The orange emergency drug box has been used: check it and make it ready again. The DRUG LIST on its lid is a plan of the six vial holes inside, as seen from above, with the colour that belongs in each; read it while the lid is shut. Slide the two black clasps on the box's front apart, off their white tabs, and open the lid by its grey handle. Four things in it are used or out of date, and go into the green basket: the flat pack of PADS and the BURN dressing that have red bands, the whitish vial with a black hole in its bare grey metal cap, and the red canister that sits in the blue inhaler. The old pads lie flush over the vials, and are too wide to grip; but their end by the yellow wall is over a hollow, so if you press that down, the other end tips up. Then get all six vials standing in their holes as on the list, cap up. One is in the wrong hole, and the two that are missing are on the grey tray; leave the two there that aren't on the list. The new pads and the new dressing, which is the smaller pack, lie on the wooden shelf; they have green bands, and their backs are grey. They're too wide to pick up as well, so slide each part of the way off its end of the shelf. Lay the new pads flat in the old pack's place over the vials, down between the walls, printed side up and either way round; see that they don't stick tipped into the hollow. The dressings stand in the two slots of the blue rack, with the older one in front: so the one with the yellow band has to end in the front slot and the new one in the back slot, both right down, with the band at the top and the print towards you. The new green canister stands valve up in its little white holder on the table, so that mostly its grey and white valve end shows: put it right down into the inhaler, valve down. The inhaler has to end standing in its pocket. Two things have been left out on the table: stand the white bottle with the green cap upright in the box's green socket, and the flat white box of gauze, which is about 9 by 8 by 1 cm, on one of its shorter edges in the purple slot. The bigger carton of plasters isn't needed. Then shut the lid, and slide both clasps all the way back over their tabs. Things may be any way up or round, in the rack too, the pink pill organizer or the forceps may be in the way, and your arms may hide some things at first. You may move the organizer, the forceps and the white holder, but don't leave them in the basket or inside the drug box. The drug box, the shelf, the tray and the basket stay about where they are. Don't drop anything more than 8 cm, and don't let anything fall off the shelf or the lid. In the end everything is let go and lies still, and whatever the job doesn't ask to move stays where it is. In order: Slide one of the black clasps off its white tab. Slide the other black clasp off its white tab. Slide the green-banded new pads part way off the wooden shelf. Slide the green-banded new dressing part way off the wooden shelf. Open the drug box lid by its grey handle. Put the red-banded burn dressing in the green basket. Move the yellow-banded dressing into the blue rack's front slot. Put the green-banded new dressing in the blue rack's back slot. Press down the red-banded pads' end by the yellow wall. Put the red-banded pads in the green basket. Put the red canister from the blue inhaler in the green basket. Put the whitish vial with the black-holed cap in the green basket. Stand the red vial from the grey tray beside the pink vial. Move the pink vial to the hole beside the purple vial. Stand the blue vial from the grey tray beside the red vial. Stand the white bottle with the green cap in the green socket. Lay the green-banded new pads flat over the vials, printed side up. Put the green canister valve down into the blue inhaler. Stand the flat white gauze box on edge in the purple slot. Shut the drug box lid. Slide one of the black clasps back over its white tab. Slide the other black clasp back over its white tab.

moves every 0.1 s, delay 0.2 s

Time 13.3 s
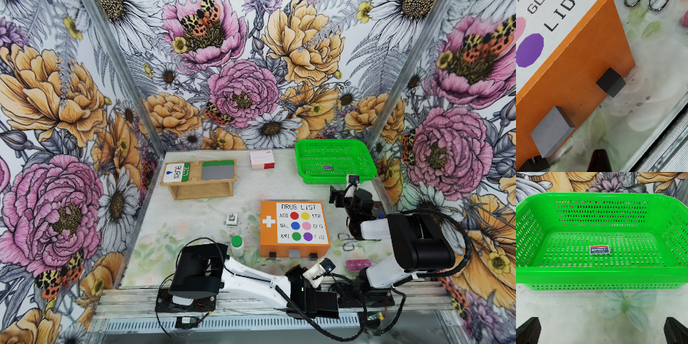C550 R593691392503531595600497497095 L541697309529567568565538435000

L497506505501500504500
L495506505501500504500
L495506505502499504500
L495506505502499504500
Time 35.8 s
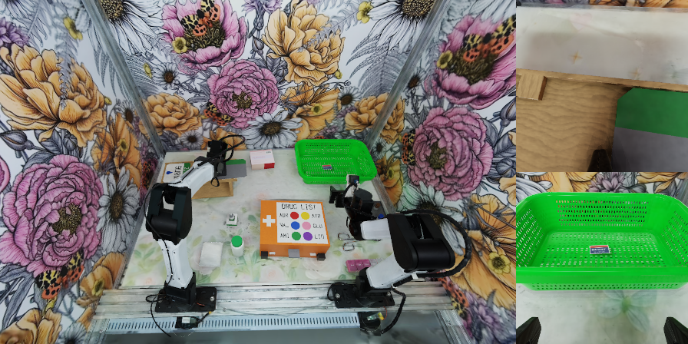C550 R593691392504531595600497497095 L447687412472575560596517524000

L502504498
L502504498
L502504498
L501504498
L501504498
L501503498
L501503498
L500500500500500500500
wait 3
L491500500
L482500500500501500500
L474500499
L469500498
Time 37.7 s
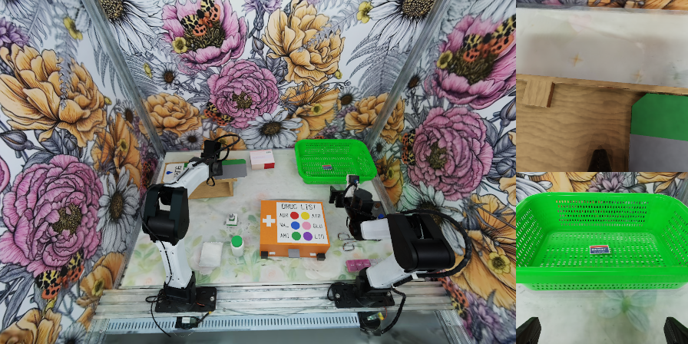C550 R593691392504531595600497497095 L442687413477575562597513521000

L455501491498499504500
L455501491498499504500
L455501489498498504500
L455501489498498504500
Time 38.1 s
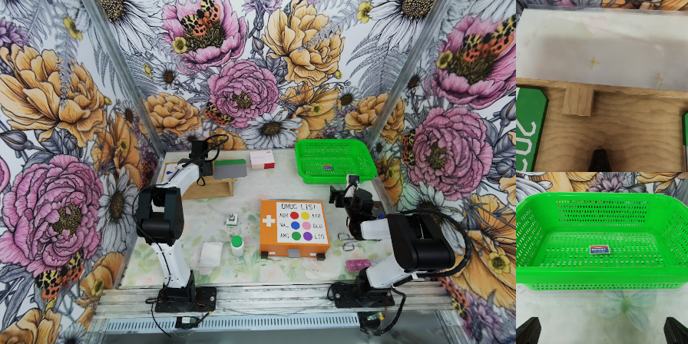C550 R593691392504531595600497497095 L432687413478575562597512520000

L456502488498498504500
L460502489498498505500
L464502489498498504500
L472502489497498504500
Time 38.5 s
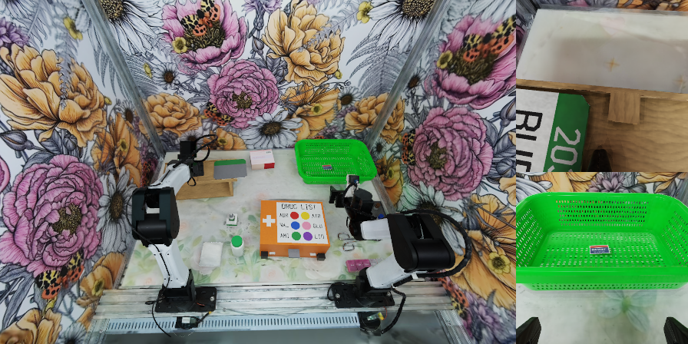C550 R593691392504531595600497497095 L423687412478575562597512521000

L474502489497498504500
L474502489497498504500
L473502489497497505500
L471502489498496505500
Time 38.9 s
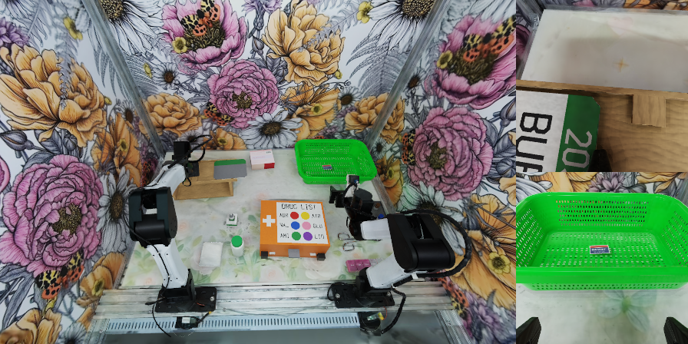C550 R593691392504531595600497497095 L420687412479576562597512519000

L471502489498496505500
L471502489498496504500
L474502489498496504500
L478502490498496504500
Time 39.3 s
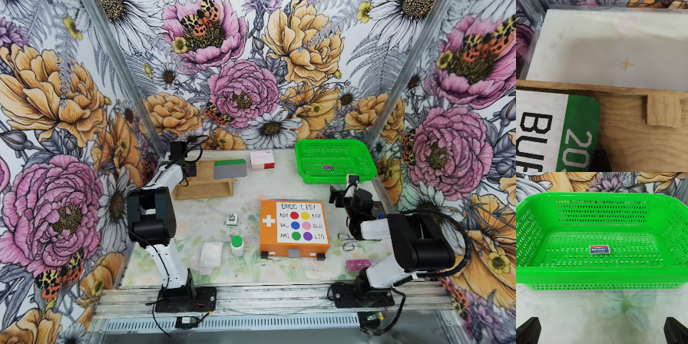C550 R593691392504531595600497497095 L417687411478576562597512519000

L481502491498497504500
L482502491498497504500
L482502491498497504500
L482502491498497504500
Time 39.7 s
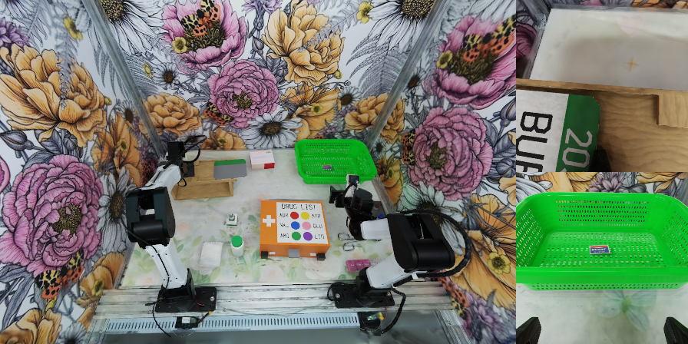C550 R593691392504531595600497497095 L416687411478576562597512519000

L482502491498496504500
L484502491498496504500
L488502492498497503500
L492502493498498503500
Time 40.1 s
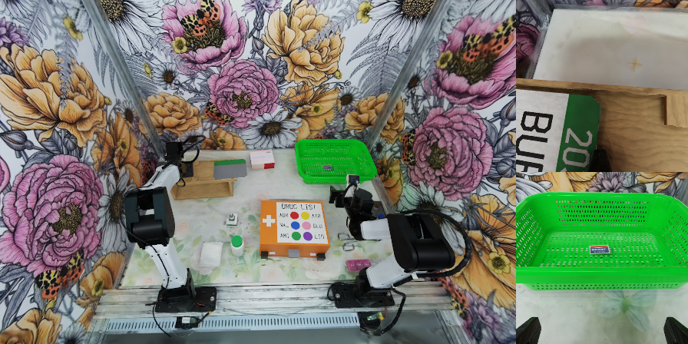C550 R593691392504531595600497497095 L413687411477575561597513520000

L493502494498498502500
L495502494498498502500
L496501495498498501500
L498502496
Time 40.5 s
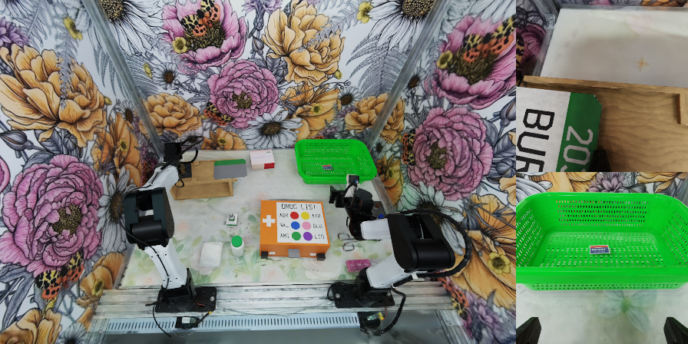C550 R593691392504531595600497497095 L412687410475575561597515521000

L498501497
L498501497
L496501497
L493501497
L493501497
L495501497
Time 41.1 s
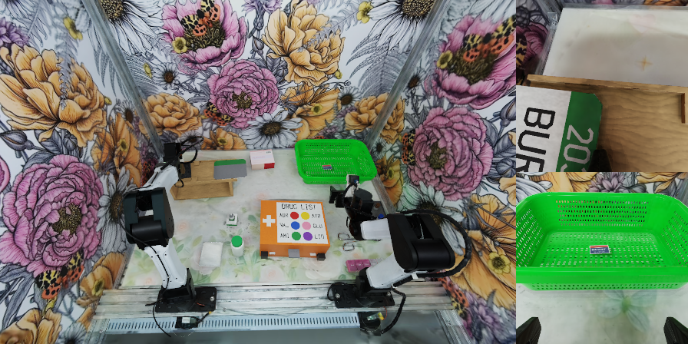C550 R593691392504531595600497497095 L411687410474575561596516522000

L499502498
L501502499
L500502499
L500502499
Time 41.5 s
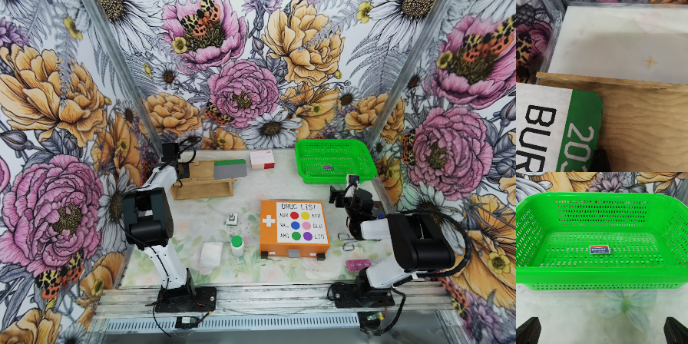C550 R593691392504531595600497497095 L410687409473575560596516522000

L500501499
hold
R497495486495499501464 L504493498498500500500
R493491472490499502464 L507486496
R491486462486498503481 L510480495497501499500
R489495455482499503500 L517474489497504498500
R488512451475499503500 L524470484498507497500
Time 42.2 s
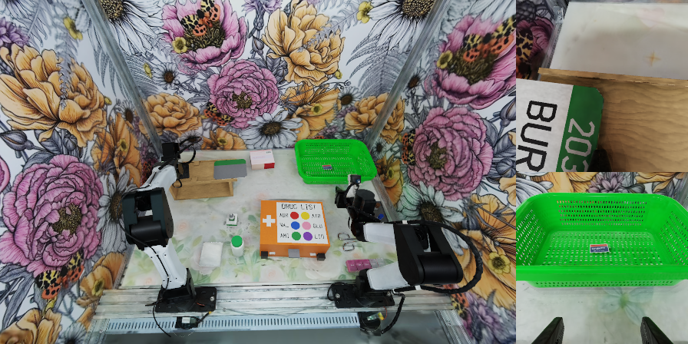C550 R592684387503532595600497498060 L409687407472578556596518523000

R487518449472500503500 L529465480500509496500
R493516461477501502500 L526464490504508496500
R493507464482502501500 L530462489506510495500
R492500465485503501500 L533463486507512495500
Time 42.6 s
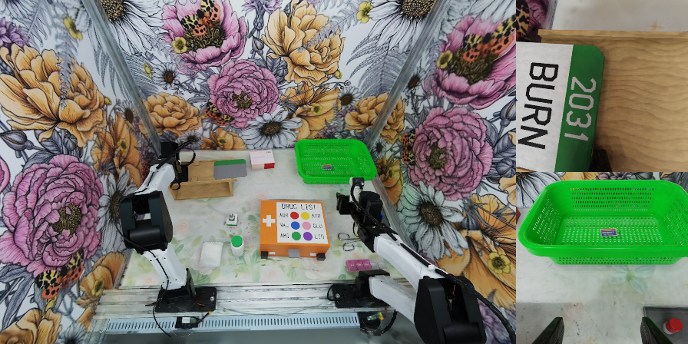C550 R588682374499547589600500501060 L412685397475585547597518519000

R488488463489503501500 L536462479507514494500
R493486472493504501500 L531463488508512495500
R495488472493505500500 L531463489509512495500
R494492469491506500500 L531467486508513494500
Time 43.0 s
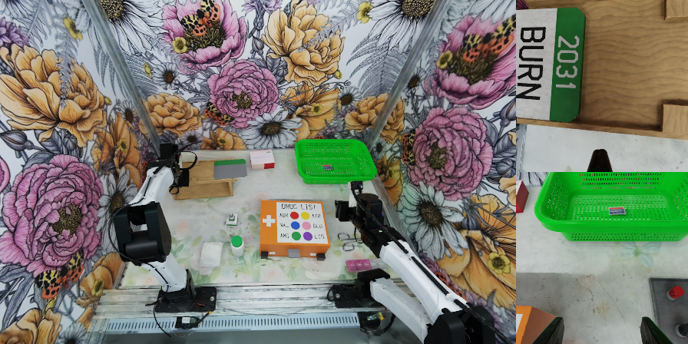C550 R583678365497554584600502503060 L417680387481587545598516511000

R489486465492505500500 L534468478507514493500
R495486473495506500500 L530467487508512494500
R497489473495507500500 L530467487508512494500
R495493471494507500500 L532470484507512494500
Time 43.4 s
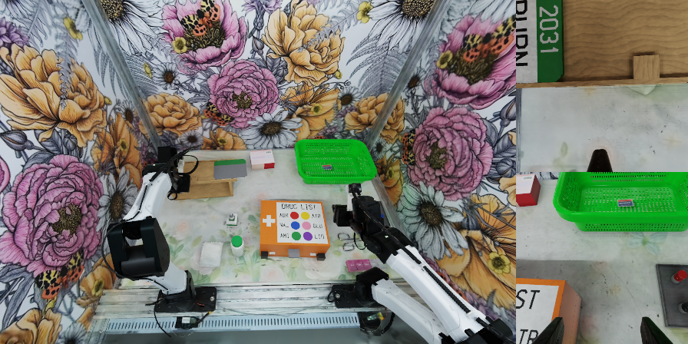C550 R576674357495558581600503504060 L423677378488589543599512503000

R488489467495506501500 L534471476506513493500
R495490475497507501500 L529471484508512494500
R497492476497508501500 L528472483508512493500
R495494475497508501500 L529474480507512493500
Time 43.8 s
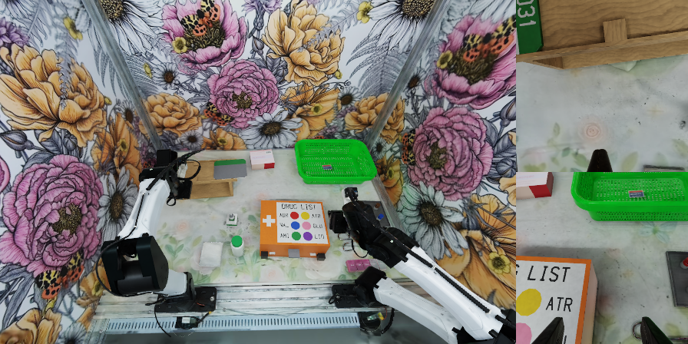C550 R569671348492562578600505506060 L428673368494591541600509496000

R484492470497505502500 L532475474506513492500
R492494479498506501500 L529475483507511493500
R498497485499508501500 L529475482508511493500
R500498488499507501500 L529476479508512493500
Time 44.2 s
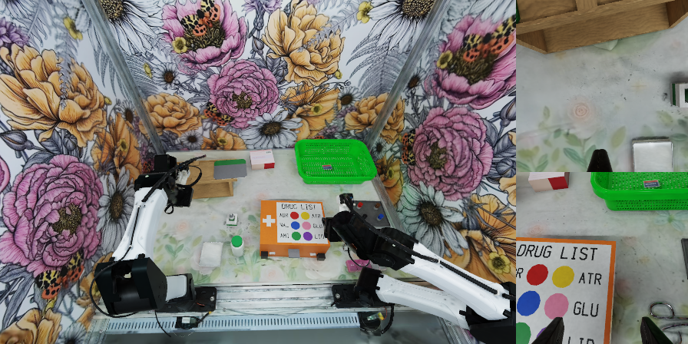C550 R561670339488565575599509509060 L433670358500592539599504488000

R492497486500503501500 L530475475508513493500
R485497484499500501500 L524474488510510494500
R481498482499500501500 L518477503512507495500
R479502478498501502500 L514482512511505496500
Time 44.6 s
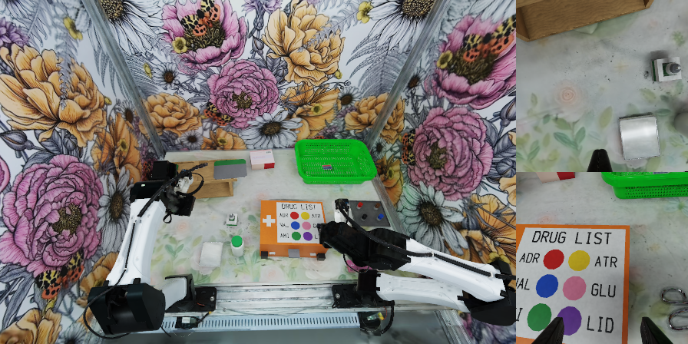C550 R557671334487567573599511508060 L438667348506592538598502481000

R479506476497504503500 L513483515511505496500
R481510475497506504500 L513482515511505496500
R491505485499507503500 L512482515511504496500
R491506487499506503500 L513482515511504496500
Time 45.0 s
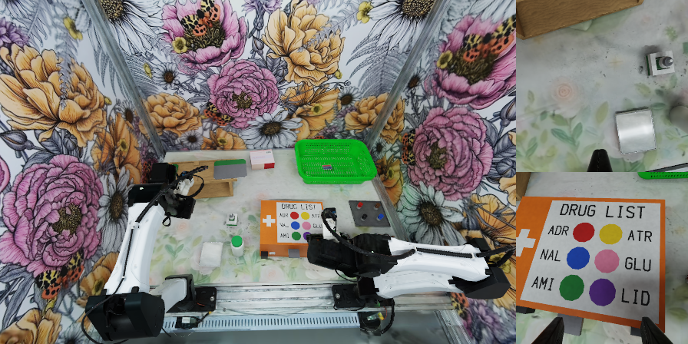C550 R546675325483572568599512512060 L438667348506593537598501481000

R487508486500505502500 L513482515511504496500
R479514481499502501500 L511483515511503496500
R485511486 L506484514510502497500
R486511489499502502500 L503486511509501498500
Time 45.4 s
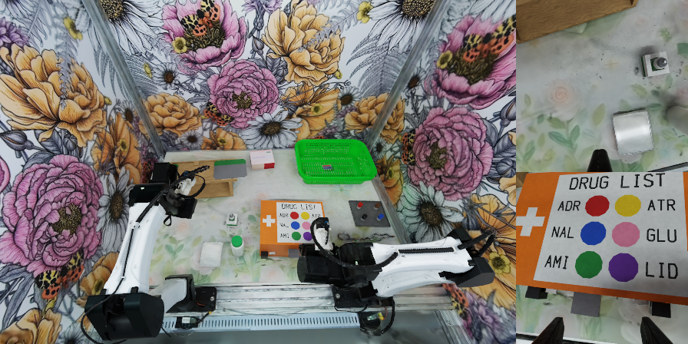C550 R540680319483574565599514510060 L440667349509592539597500478000

R487511490499502503500 L501490507506500499500
R487515488499500501500 L500495504
R489516489
R493514492499500499500
